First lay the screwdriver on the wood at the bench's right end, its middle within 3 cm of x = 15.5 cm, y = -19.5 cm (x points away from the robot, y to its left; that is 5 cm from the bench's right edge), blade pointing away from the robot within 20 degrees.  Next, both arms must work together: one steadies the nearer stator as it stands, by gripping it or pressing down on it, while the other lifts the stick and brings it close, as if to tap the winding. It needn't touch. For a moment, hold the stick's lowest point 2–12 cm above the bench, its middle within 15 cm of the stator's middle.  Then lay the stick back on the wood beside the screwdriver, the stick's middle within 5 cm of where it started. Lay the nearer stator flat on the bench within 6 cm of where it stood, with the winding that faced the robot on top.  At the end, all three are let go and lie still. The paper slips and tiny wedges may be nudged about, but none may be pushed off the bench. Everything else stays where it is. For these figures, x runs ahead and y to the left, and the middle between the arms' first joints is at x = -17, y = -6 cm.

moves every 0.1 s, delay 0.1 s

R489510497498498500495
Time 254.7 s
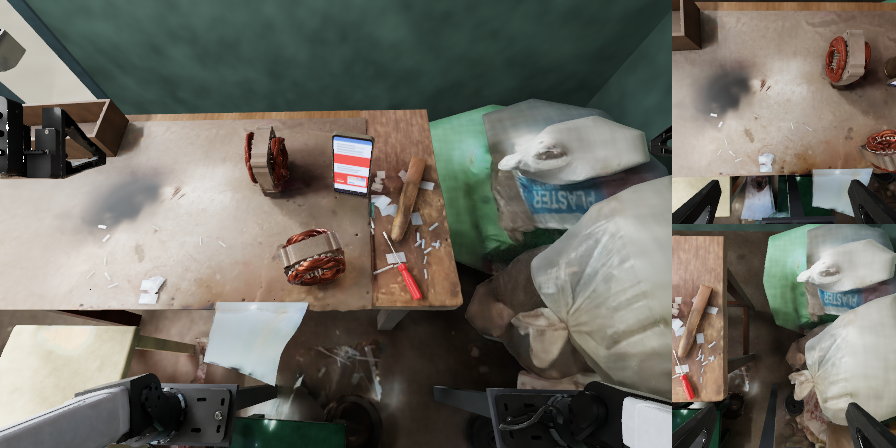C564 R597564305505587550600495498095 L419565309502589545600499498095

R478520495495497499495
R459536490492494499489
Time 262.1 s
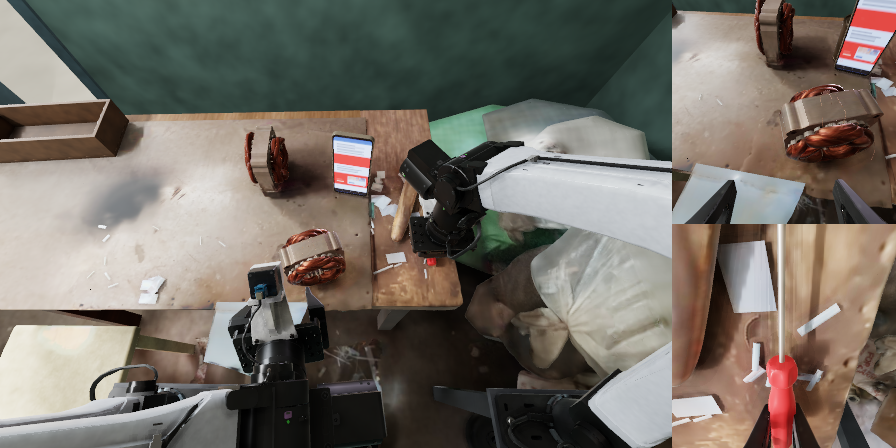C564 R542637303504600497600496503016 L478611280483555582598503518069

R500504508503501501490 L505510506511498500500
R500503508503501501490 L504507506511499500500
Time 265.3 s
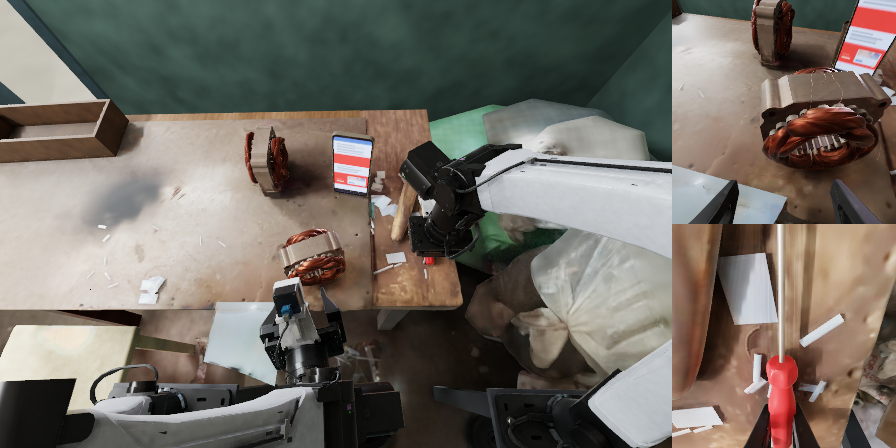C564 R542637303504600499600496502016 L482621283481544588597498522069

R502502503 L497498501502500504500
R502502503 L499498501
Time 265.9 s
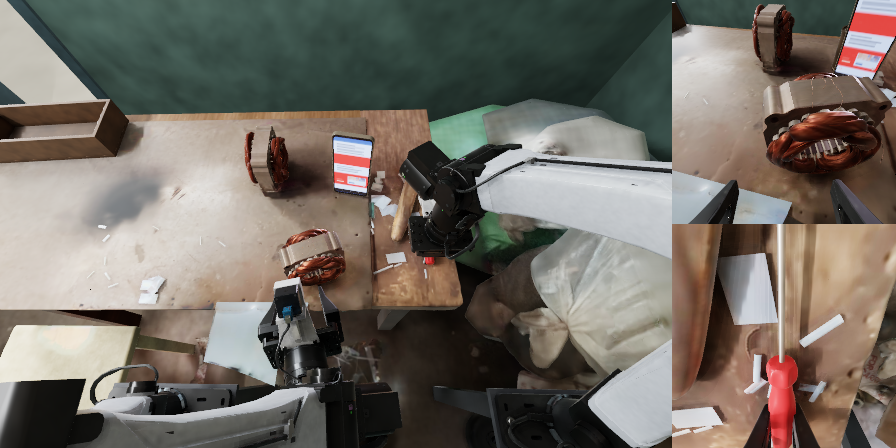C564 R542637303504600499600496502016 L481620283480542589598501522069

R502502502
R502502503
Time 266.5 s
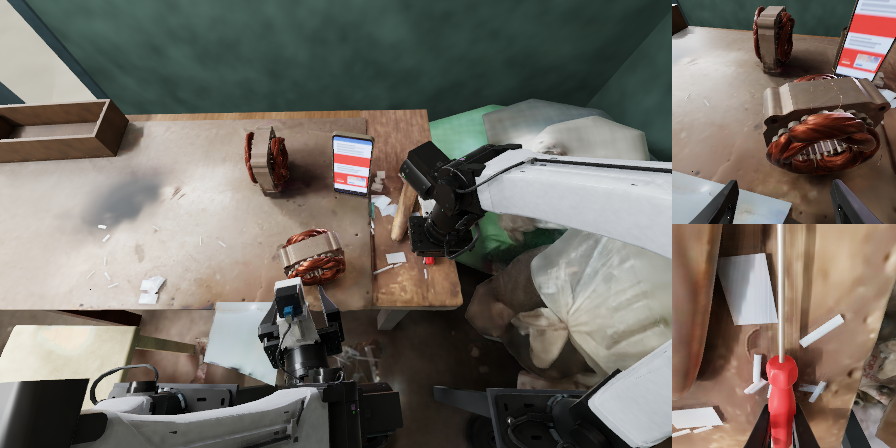C564 R542637303504600499600496502016 L482620283479541589597501522069

R502501503501500500508
R502500502501500499515 L500504505
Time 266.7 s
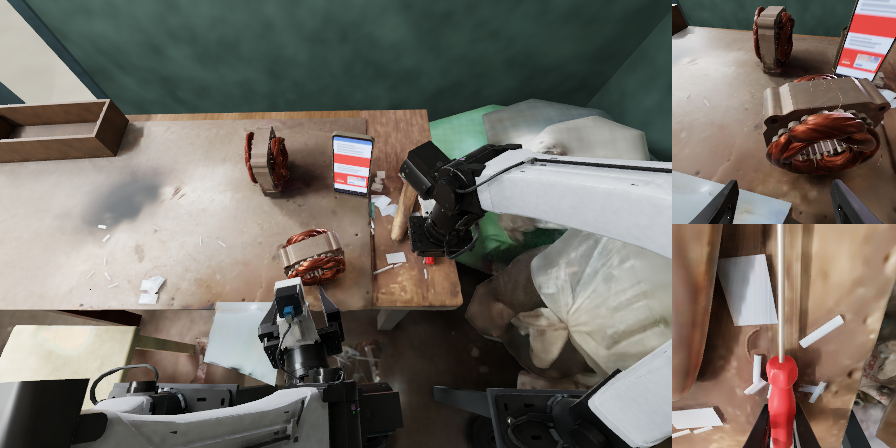C564 R542638304504600499600496501026 L482620283479541589597501522069

R500498500500499500506 L500508511
R500485500500501500506 L499511516499498500500
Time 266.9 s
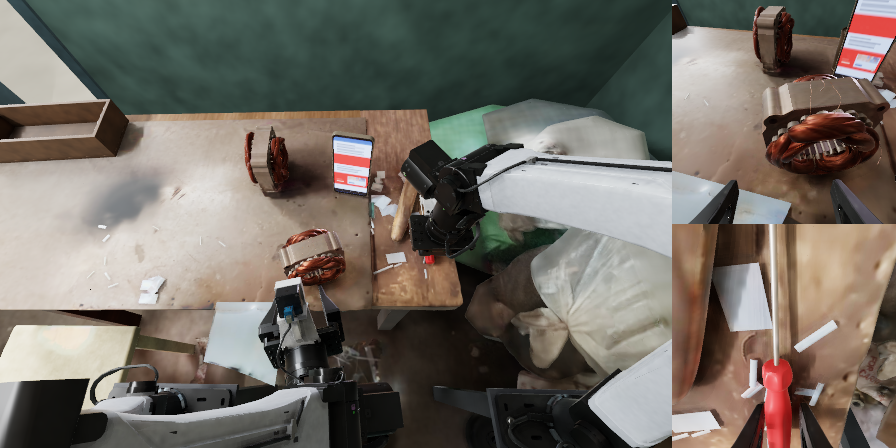C564 R542638304504600500600496501031 L482620283480541589598500522069

R498473499500502500500 L495513519499496500500
R497462508500506501506 L494513519500496500500
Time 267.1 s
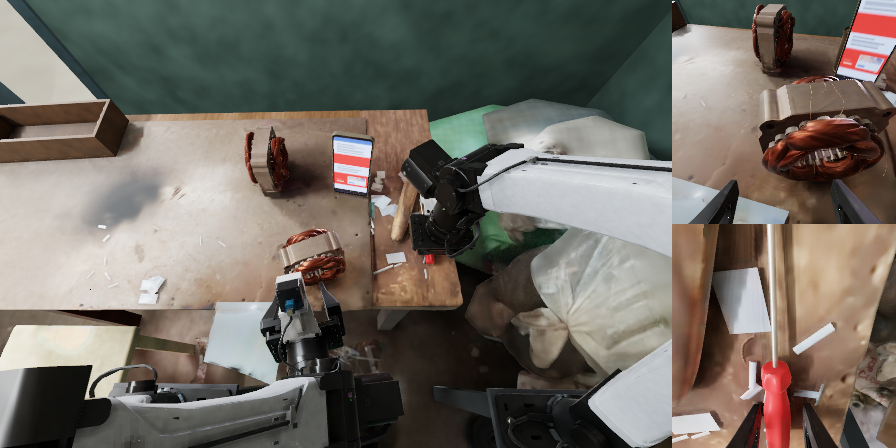C564 R542637305504600500600496500032 L481622287477542588597500525069

R496452516500509501505 L494513518500496501500
R495460533500511501508 L494513518500496501500
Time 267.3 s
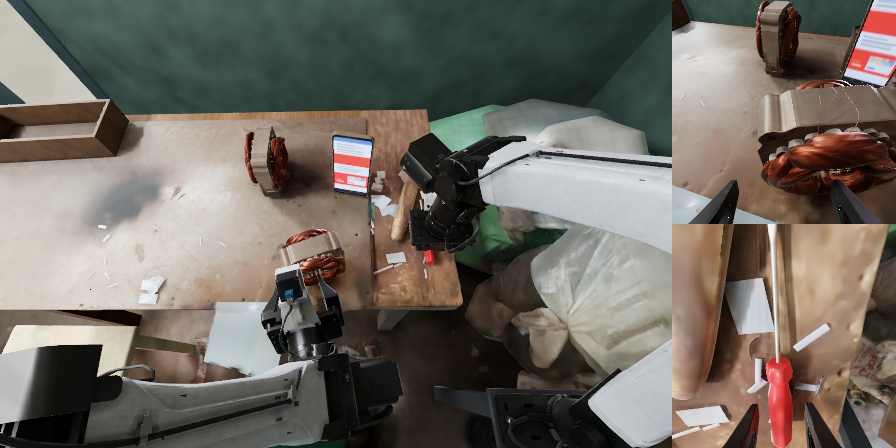C564 R541632309503600502600497496037 L480624289475542587596500528069

R496474543498512500505 L494512519500495500500
R497491547495511498508 L495510517500496500500
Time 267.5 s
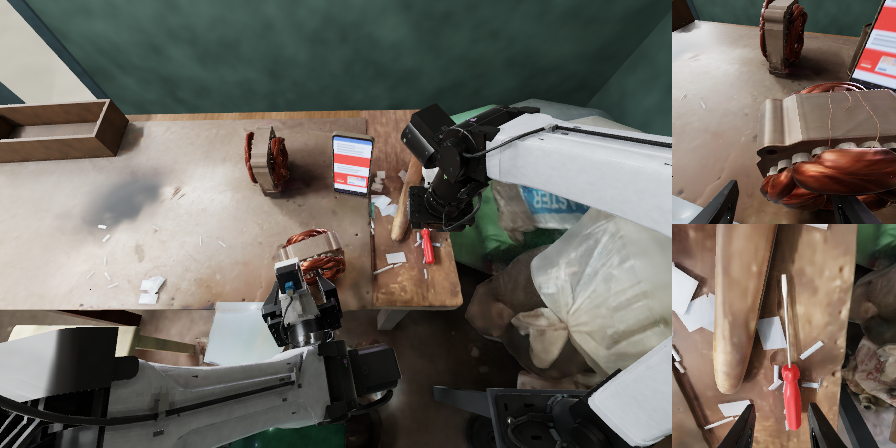C564 R538626318501600506599499490042 L479625292472542586595501531069

R497497546493511498506 L495509514500497500500
R496494545494510498508 L497507510
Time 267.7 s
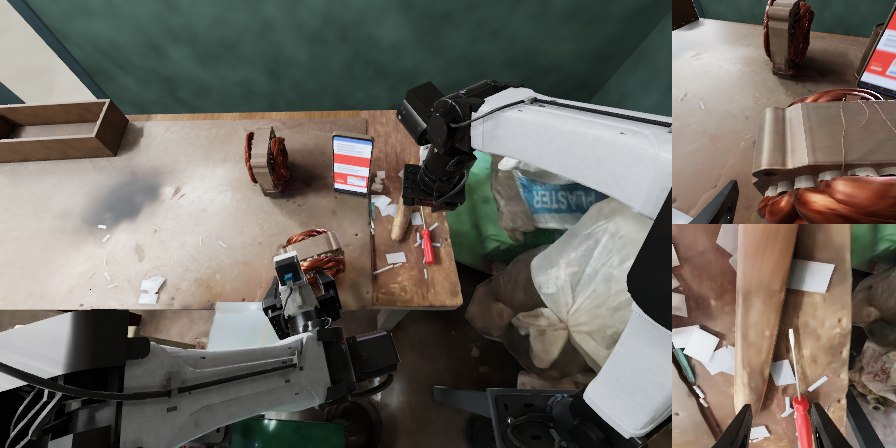C564 R537629328502600503599498484047 L478626294470542585594501533069

R495490545495510499505 L497506510500498499500
R498496527495509499500 L497504507501498499484
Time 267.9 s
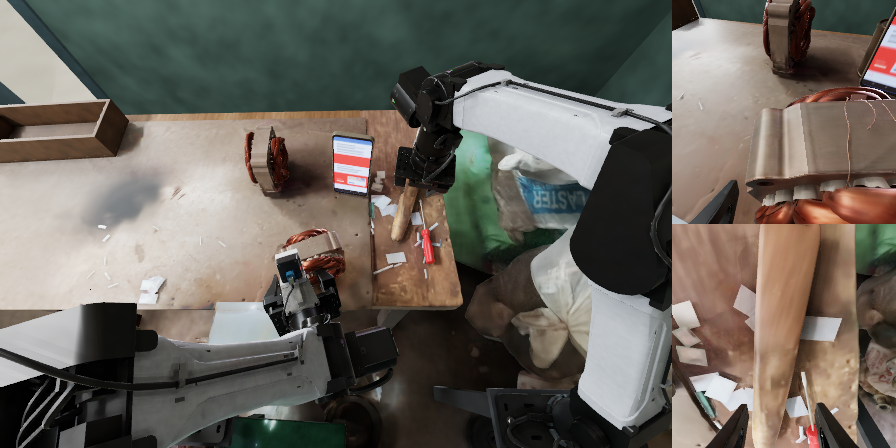C564 R535629339502600504598499479052 L478627295469542585594503533069

R501504508494509499500 L498502505501498498484
R504506490493507498500 L499500502501499498477
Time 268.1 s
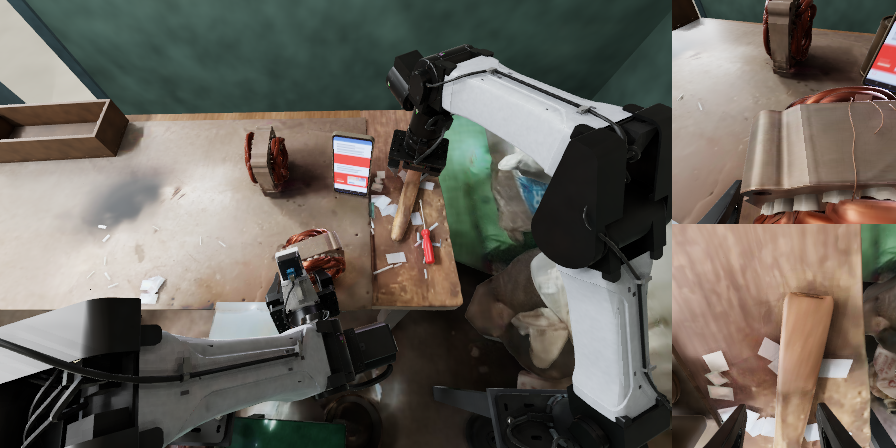C564 R535631344503600503597498474052 L478628296468542585594503534054

R502502490495505499500 L500499500501499498485
R500497492497503500500 L500498500501499498460
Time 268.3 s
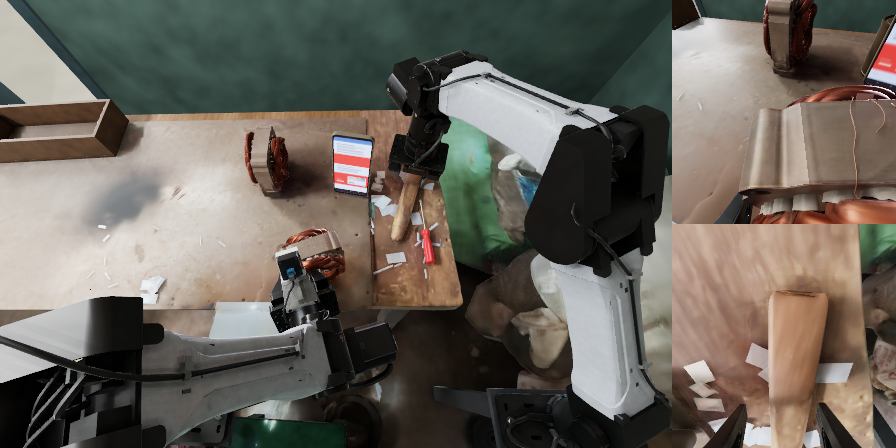C564 R535633344503600501596497471052 L478628296468543585594503534039

R500495493 L500498500501499498461
R500495493 L501497501502499497469
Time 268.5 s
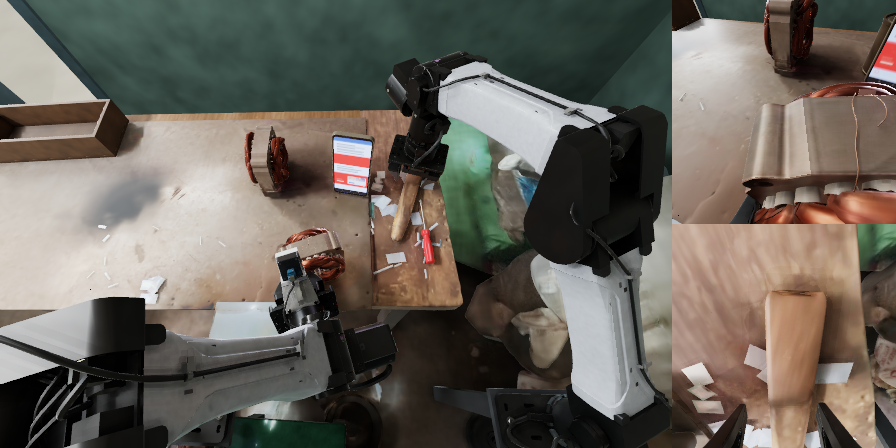C564 R535633343503600501595497470052 L478628295468542585594504534033

R500494493 L501497501502499497469
R500494493 L501498501502499497469
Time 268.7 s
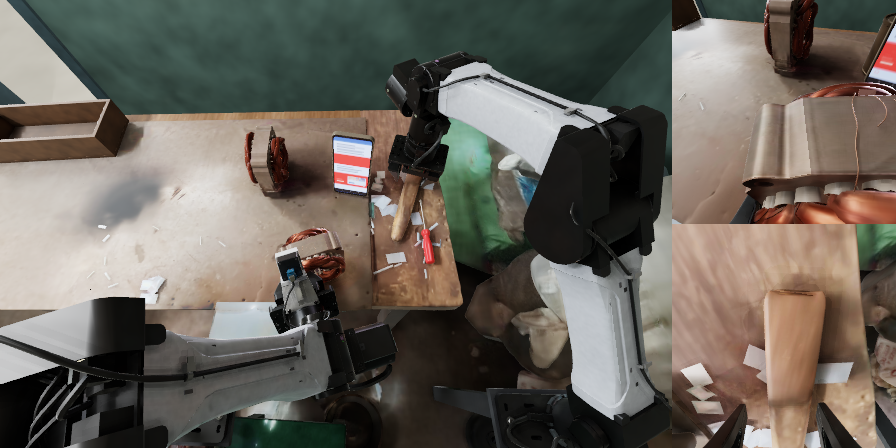C564 R535633343503600501595497470052 L478628295468542585594504534033

R500494493 L501498501502499497490
R500494493 L501497501502499497490
R500494493 L501497501501499497490
R500494493 L501497501501499497490
R500495494 L501497501501499497490
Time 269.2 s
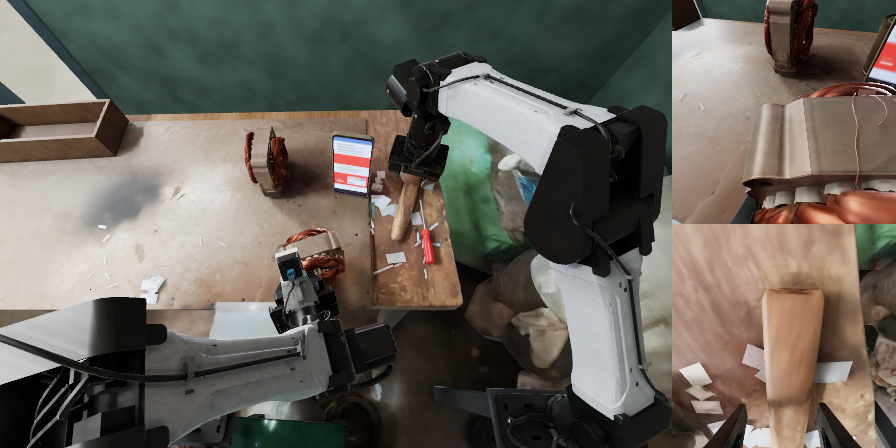C564 R535633343504600500595496470052 L478628295468542585594504534033

R499495496 L501498501501499497490
R498495498 L501497501501499497490
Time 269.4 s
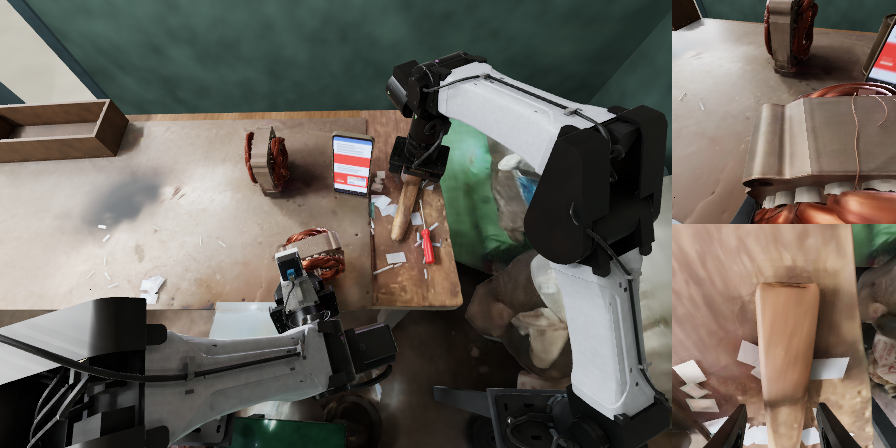C564 R535633342504600499595495470052 L478628295468542585594504534033

R498495499 L501498501501499497490
R498495499 L501498501501499497490
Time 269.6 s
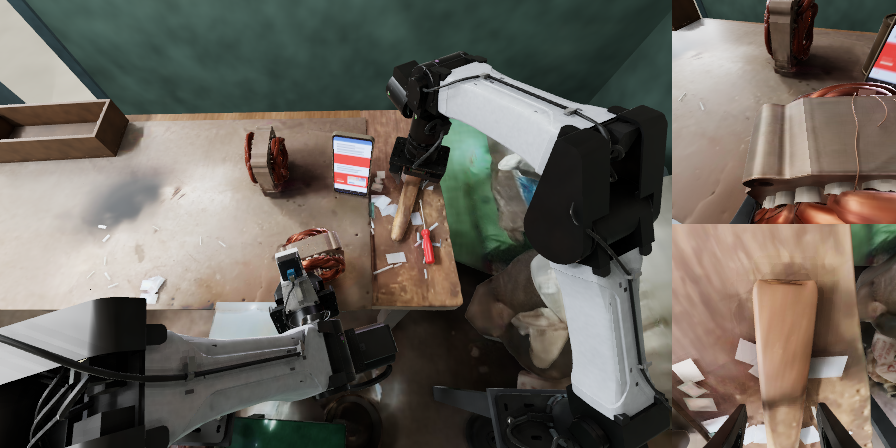C564 R536633342505600498595495470052 L478628295468542585594504534033

R498495500 L501497501501499497490
R497495500 L501498501501499497490
R497495500 L501498501501499497490
R497495500 L501497501501499497490
R497495500 L501498501501499497490
R497495500 L501498501501499497490
R497495500 L501497501501499497490
R497495500 L501497501501499497490
R497495500 L501497501501499497490
R498495501 L501498501501499497490
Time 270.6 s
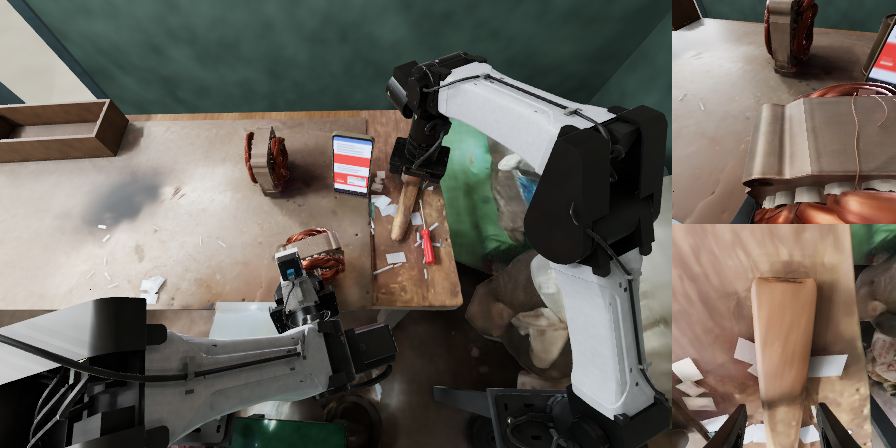C564 R535633342504600498595495470052 L478628295468542585594504534033

R498495501 L501498501501499497490
R499495501 L501498501501499497490
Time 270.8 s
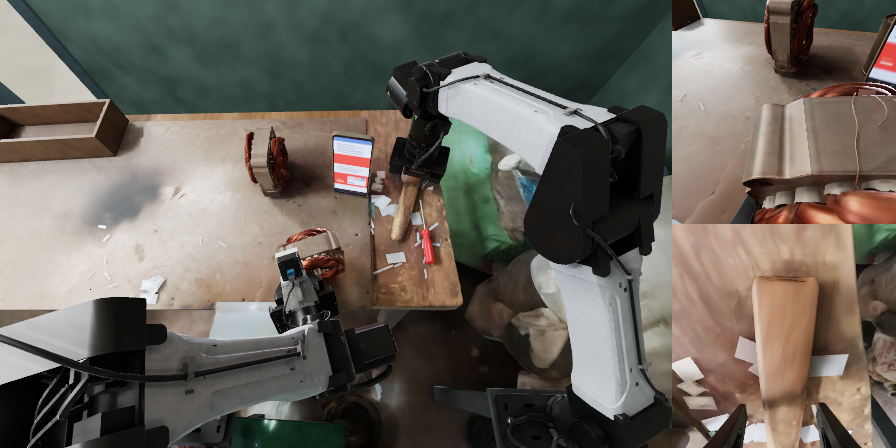C564 R535633342504600498595495470052 L478628295468542585594504534033

R498495501 L501498501501499497490
R499503503501500500506 L501499500501500499490
R500510505501501500506 L500500500500500500490
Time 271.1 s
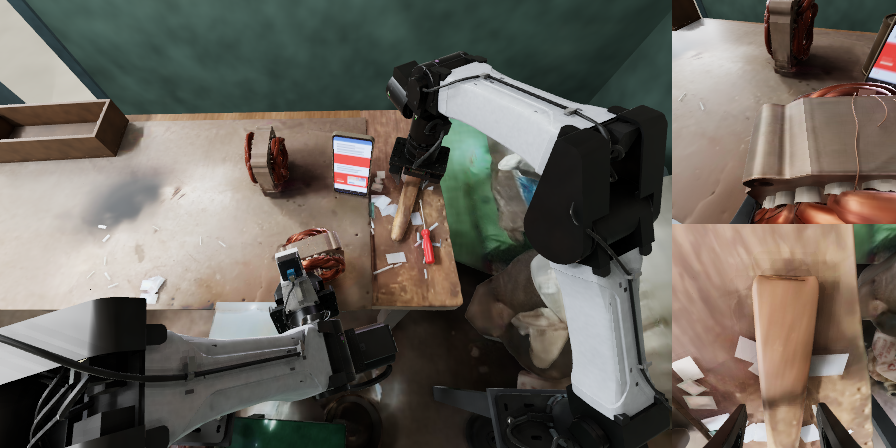C564 R535633341504600498595495470055 L478628295468542585594504534033

R500515505
R500519504
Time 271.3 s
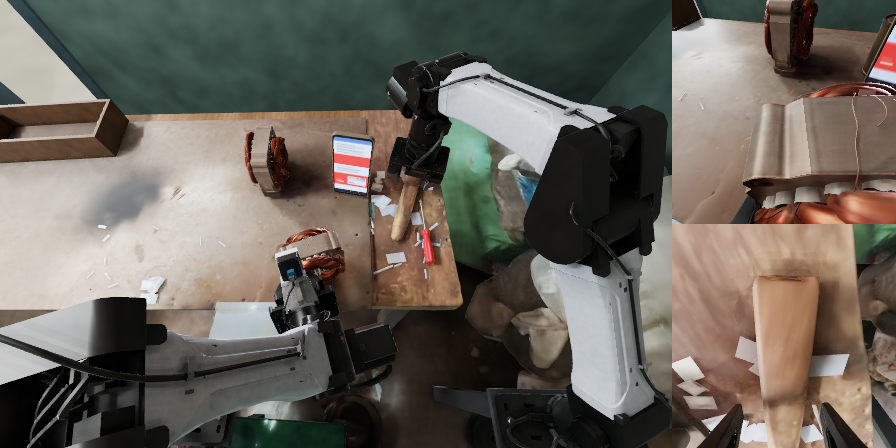C564 R535633342504600498595496469057 L478628295468542585594504534033

R500519502501500500494
R500516502501500500494
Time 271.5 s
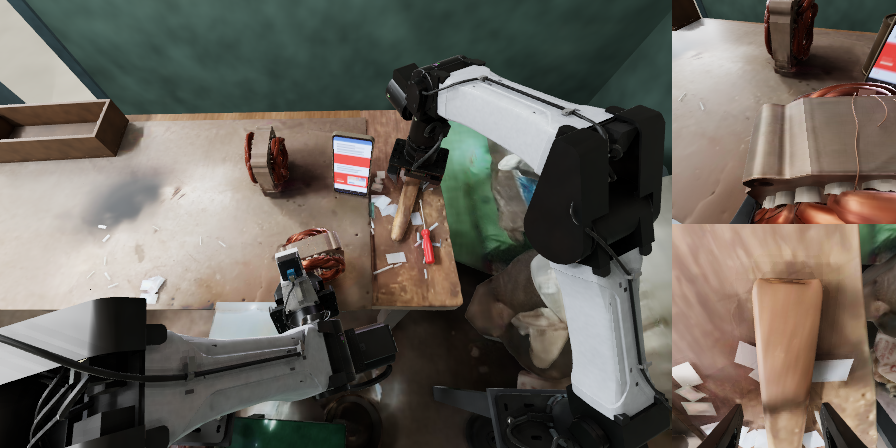C564 R535635341504600498595496469055 L478628295468542585594504534033

R500512503501500500486
R499508505501500500490
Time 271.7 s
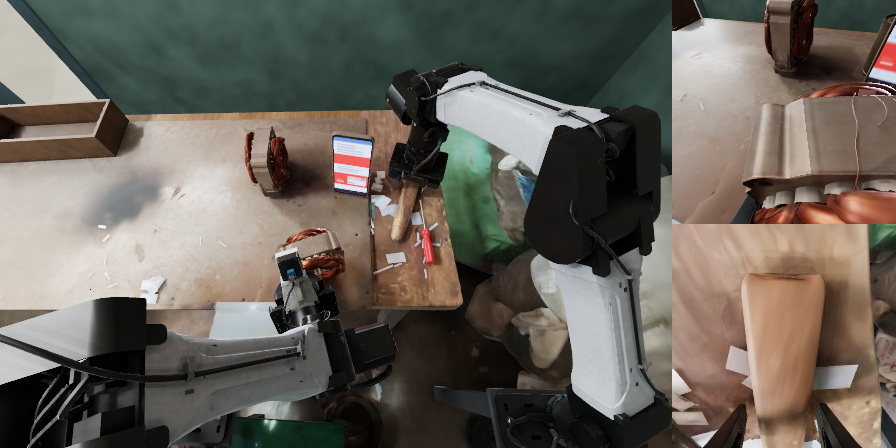C564 R535637341504600498595496469047 L478628295468542585594504534033

R499506504501500500460
R500506504501500500460
